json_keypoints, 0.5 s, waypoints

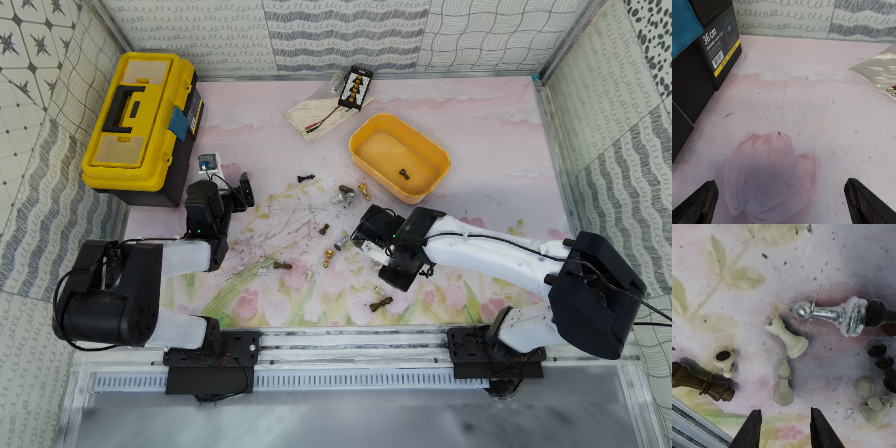R 149 -105 50, -3 -2 -100, 84 -55 -1, 31. L 378 293 76, 89 7 -44, 8 -100 0, 84. Camera -36 24 838, 36 1 -93, -1 -100 -2
{"right": {"points": [152.7, -102.4, 169.9, 128.0, -91.3, 50.2, 170.8, -119.4, 49.7]}, "left": {"points": [270.4, 283.9, 128.8, 381.9, 240.8, 75.7, 373.4, 344.6, 75.6]}}

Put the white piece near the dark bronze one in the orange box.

{"right": {"points": [144.1, -107.1, 133.2, 121.2, -93.8, 13.3, 164.0, -122.4, 13.0]}, "left": {"points": [270.4, 283.9, 128.8, 381.9, 240.8, 75.8, 373.4, 344.6, 75.7]}}
